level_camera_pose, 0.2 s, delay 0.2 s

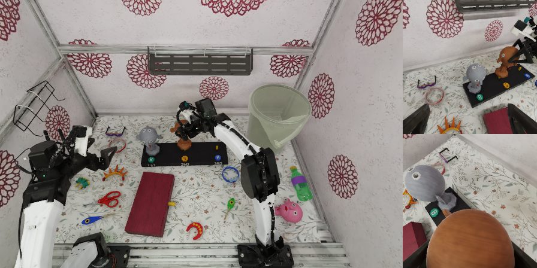R -72 693 606, -65 66 39, 63 17 76, 83. L -346 581 429, 36 33 87, 93 0 -38, 94. Camera 887, 1 77 64, 100 -1 0
R482673402435566539563517576083 L414645357536533587593500462094

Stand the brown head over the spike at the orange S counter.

R481675402436566539562516577071 L414645357536533587592500462095
